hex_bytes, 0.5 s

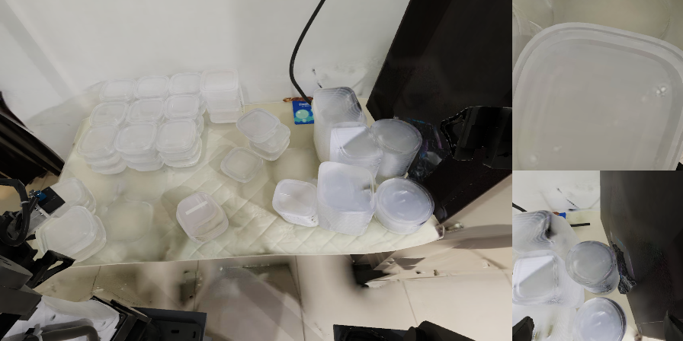R 306 270 254, 4 58 81, 100 2 -6, 92. L -402 489 165, 18 93 32, 80 5 -59, 89. Camera 568, -2 82 57, 100 2 0

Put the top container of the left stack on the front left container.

8008008008008008000008027F18397F880580211D
